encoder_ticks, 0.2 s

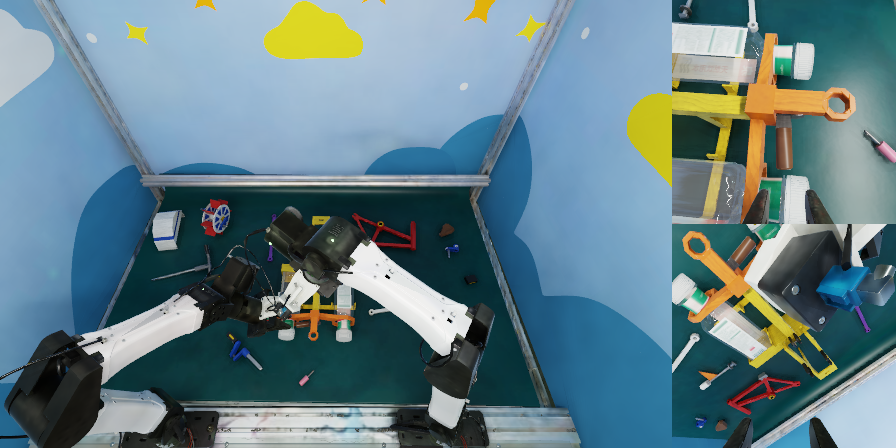R joints 57 101 114 -84 17 -88, 256 -25 256, 40 8 -91, 57 76 32, 34. L joints -33 80 45 -26 34 45, 215 56 97, 5 -68 -73, -100 -6 -1, 22. Camera -99 -61 871, 63 -1 -78, -1 -100 0
2694,3202,3349,1090,2242,1049,34,1672,2955,2564,1757,2432,2561,22

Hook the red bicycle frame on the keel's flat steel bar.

2587,3234,3421,1083,2086,1045,34,1672,2955,2564,1757,2432,2561,21
